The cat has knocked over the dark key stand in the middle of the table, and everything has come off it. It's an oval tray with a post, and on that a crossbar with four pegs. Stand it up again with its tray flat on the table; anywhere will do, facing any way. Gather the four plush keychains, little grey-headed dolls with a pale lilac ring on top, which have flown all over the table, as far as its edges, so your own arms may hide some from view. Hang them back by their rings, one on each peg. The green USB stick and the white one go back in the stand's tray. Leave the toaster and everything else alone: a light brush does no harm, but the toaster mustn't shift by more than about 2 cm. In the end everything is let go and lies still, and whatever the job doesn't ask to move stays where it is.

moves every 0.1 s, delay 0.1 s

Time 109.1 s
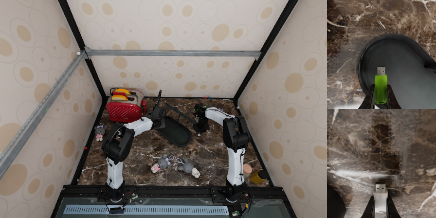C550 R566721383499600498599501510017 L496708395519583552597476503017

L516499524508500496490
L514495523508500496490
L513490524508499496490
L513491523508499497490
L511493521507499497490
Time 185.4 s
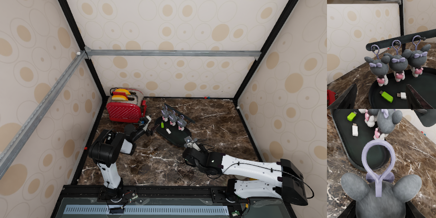C550 R545690344498562578585459534059 L488682385572499570569517430073

R485473527527517520490 L499503502
R484474525527517521490 L499504501
R483474524527518522490 L499504501
R482475522526518523490 L499504501
R482475520526518524490 L499504501
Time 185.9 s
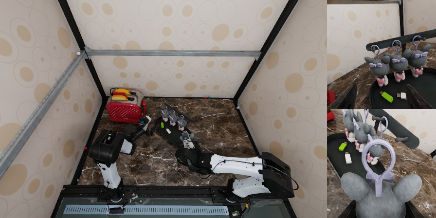C550 R539688352505541591593465511059 L488682385572499570569518430073

R481475519526518525490 L499504501
R479473519526518527490 L499504501
R484476516523516526490 L499504501
R491480514520514524490 L499503501
R500485512515510519490 L499502501
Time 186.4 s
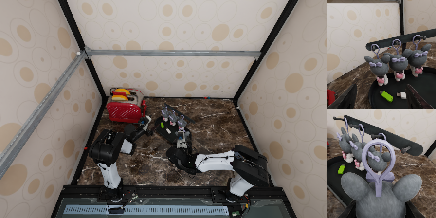C550 R531688359514522596597479491059 L488683386571499570569517430073

R506489512512508515490
R511494512509506512490
R515499512507505508490
R513500509505504507490
R510496508505503507490
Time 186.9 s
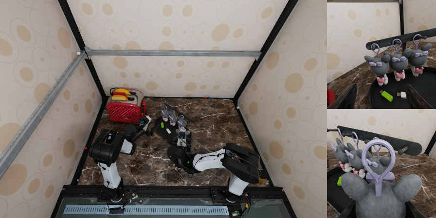C550 R532689363517516597598489484059 L488683386571499570569517430073

R508494508504502507490
R509495509504501506490
R509496508503501505490
R508497508503501505490
R507496508503501505490
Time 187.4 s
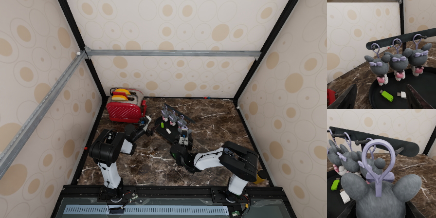C550 R535690366519515597598491483059 L488683386571500570569517430073

R506496506503500505490
R505496503503500505490
R503495501503500505490
R503495501503501505490
R503495501502501505490
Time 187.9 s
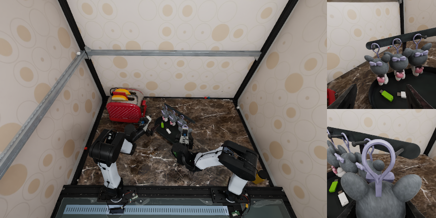C550 R536690368518514597598491483059 L488683386571500570569517430074

R503496500502501505490
R503496500502501504490
R504495501502501504490
R504495501502501505490
R504495500502501505490
R504495500502501505490
R504495500503502505490
R504495501503502505490
R504495501503502505490
R506496502503502505490
R507498504503502505490
R508499504503501505490
R508500505502501505490
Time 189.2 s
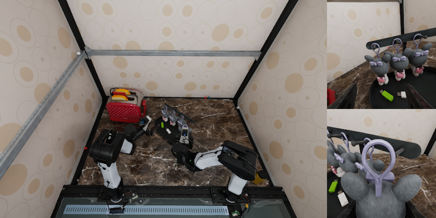C550 R536690368518514597598491483059 L488683386571500570569517430074

R508500505503501505490
R507499505503501505490
R506498504503501505490
R504496502503501505490
R503494501503501506490
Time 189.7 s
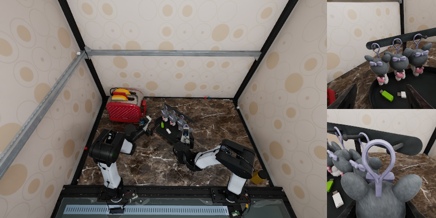C550 R538692370519515597598490483059 L488683386571500570569517430074

R503494501503501505490
R503495501503501505490
R503495501503501505490
R503495501503501505490
R503495501503501505490
R503495501503501505490
R504495500503501505490
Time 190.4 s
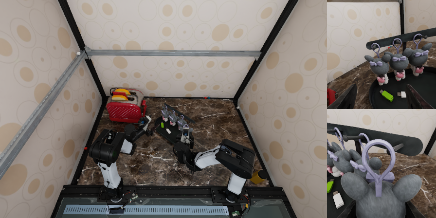C550 R538692370518515597598491483059 L488683386571500570569517430074

R504495500503501505490
R504495500503501505490
R504495500503501505490
R505492501504501507490
R507490501505502509490
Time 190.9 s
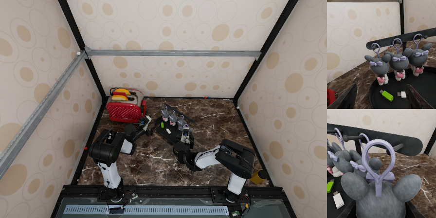C550 R538692370518514597598491483059 L488683386571500570569517430074

R509490504505502508490
R510491506505502508490
R511492508504501507490
R511493510504501506490
R512495511504500505490
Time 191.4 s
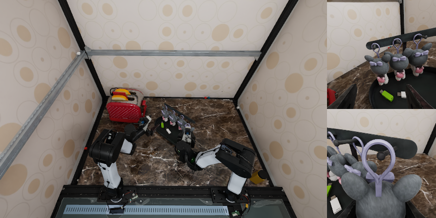C550 R540692372519513597598494481059 L488683386571500570569517430074

R512496511504500505490
R509496507504500505490
R507495506504500505490
R506494506504500506490
R508496507504500505490
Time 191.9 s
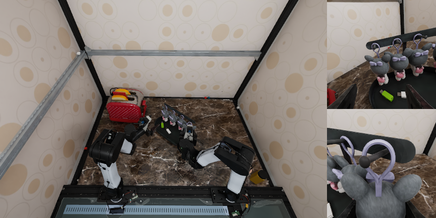C550 R543693375519513597598494481059 L488683386571500570569517430074

R507496505503500505490
R505495503503500505490
R503493501504500505490
R502496500502500504490
R500498500501500502490
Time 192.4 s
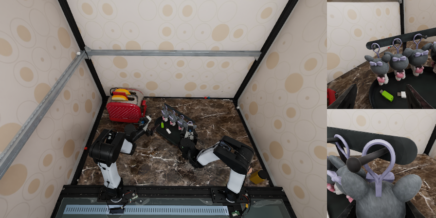C550 R544693377519513597598494482059 L488683386571500570569517430074

R500500500500500501490
hold
R500497500501500503490
R500496500502500503490
R500495500502500503490
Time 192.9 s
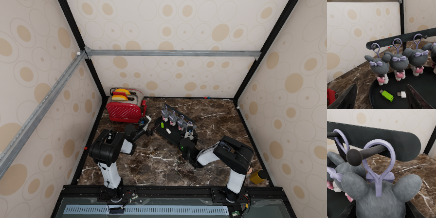C550 R544694376519515597598492482059 L488683386571500570569517430074

R500495500502500504490
R500495500502500504490
R500495500502500504490
R500495500502500504490
R499495500502500504490
R500495500503500504490
R500494500503500504490
R500494501503500504490
R500494500503500504490
R499494500503500504517
R499494500503500504517
R500494500503500504512
R500494501503500504500
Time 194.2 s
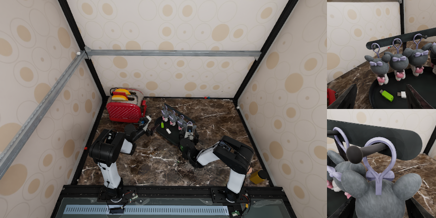C550 R544695376519515597598491482074 L488683386571500570569517430074

R500493501503500505500
R500494500503500505500
R500493500503500505500
R500493500503500505500
R500493500503500504500
R500493500503500504500
R500493500503500505500
R500493500503500505500
R500493500503500505500
R500493500503501504500
R500493500503501504500
R501493500503501504500
R501493501503501505500
R501493501503501505500
R501493500503501505500
R501487488505502507500
R502480476507503510500
R502480466507504510500
R502479462506504510500
R503482465505505508500
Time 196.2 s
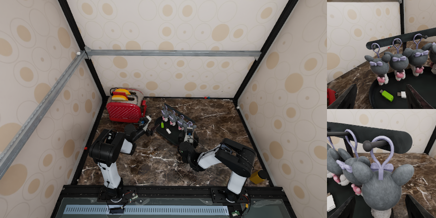C550 R542693370517514598598493484074 L488683386571500570569517430074

R506487468504506506500
R509490476503506505500
R507489481503506506500
R504485483504506507500
R503485488504505508500
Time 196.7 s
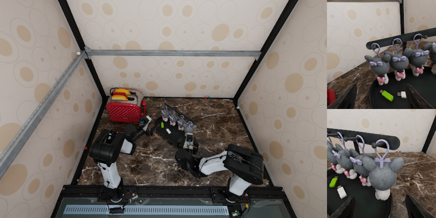C550 R540691360517513598598495483074 L488683386571500570569517430074

R503485493504504508500
R506489498503504506500
R505493498503503504500
R504495499502502502500
R503497499501502501500
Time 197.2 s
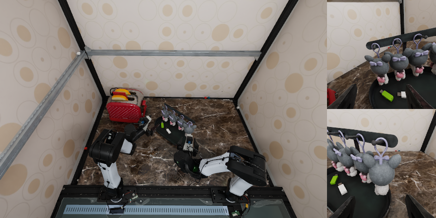C550 R540691358518514597598495482074 L488683386571500570569517430074

R503499499501501500500
R503498499
R502497499502501502500
R502496499502501503500
R502496499502501504500
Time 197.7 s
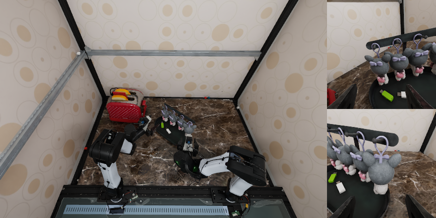C550 R540691358518514597598492483074 L488683386571500570569517430074

R502496499502501504500
R502496499502501504500
R502496499502501504500
R502496499502501504500
R502496499502501504500
R502496499502501504500
R502496499502501504500
R502496499502501504500
R502496499502501503500
R502496499
R502496500
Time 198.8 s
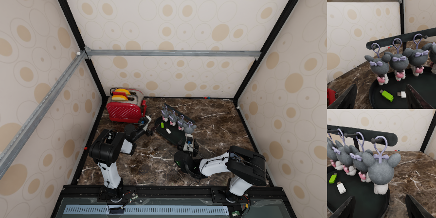C550 R540691357518514597598494482074 L488683386571500570569517430074

R502497500
R502497500
R502497500
R502497500
R502497500
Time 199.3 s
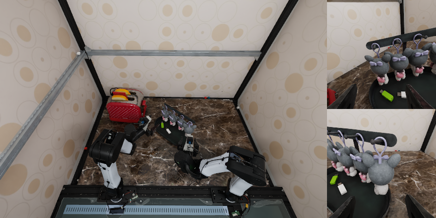C550 R540691357518513597598496482074 L488683386571500570569517430074

R502498500
R502498500
R502498499
R502498500
R502498500
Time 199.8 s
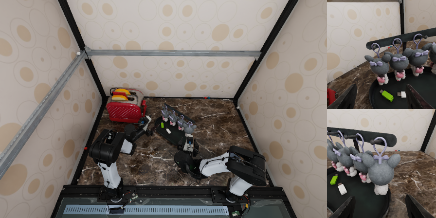C550 R540691357518513597598496482074 L488683386571500570569517430074

R502498499
R501498499
R502498500
R501498500
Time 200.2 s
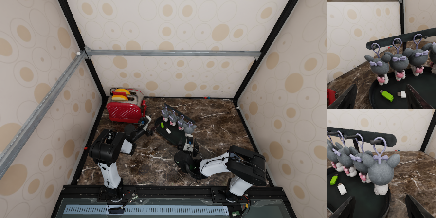C550 R540691357518513597598496482074 L488683386571500570569517430074

done
